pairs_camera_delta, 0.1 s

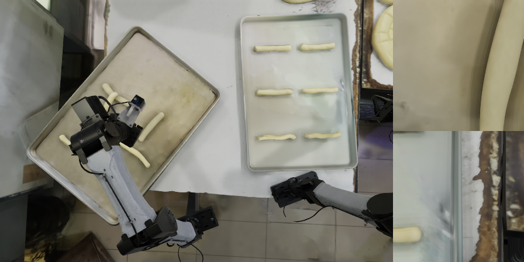R 649 -115 658, -4 -72 69, 100 -4 2, 40. L -221 -14 649, 3 -15 99, 85 52 5, 46. Camera 802, 0 -5 -100

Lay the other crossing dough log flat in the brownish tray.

R: position x=+0 y=+0 z=+0 grip=-1 | L: position x=-68 y=-9 z=-26 rotation rx=+13.5 ry=+1.7 rz=-2.1 grip=+1
